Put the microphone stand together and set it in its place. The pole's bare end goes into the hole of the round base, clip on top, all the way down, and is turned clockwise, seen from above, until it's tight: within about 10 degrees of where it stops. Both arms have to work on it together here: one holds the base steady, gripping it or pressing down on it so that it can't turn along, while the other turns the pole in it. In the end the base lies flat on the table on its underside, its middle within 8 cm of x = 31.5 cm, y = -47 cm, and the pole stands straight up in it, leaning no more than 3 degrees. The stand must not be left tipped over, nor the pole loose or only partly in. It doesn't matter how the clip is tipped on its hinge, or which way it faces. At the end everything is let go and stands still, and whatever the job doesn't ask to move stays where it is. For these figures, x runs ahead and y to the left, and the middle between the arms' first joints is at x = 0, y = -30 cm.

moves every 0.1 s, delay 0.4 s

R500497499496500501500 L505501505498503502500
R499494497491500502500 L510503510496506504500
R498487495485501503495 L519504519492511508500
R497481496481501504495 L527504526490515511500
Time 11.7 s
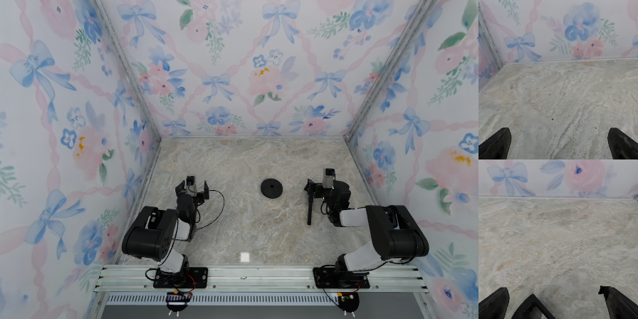C551 R596700385496537593600501504093 L451693378497517599600506502093

R497487492476501505494 L532507527488518512500
R497499485470502505500 L536511524487521513500
R496509479467502505495 L537517520485522513500
R495510477466502506500 L537521518484523513500
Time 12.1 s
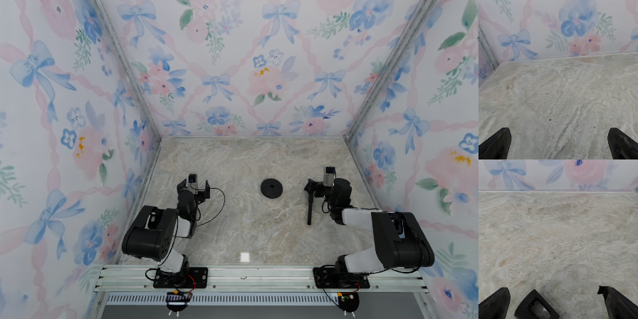C551 R596697384496544590600503503090 L453694381500521598600509498093

R494509477467502506495 L538520515485524513500
R493509477467502505500 L538519512486525512500
R493513476467502505494 L539518509486525511500
R493512474467503505500 L539517507487526510500
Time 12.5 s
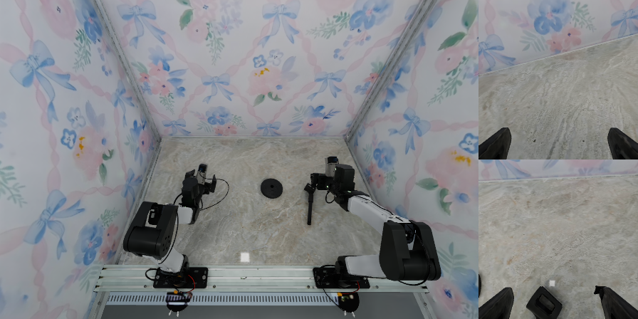C551 R596692384496565576600507499083 L463694391516533593595520477093

R493511474468503505494 L539516505487526509500
R492509475468504505500 L539516503488527508500
R492509475469504504494 L539517500488527507500
R492509475469504504500 L539516498488528506500
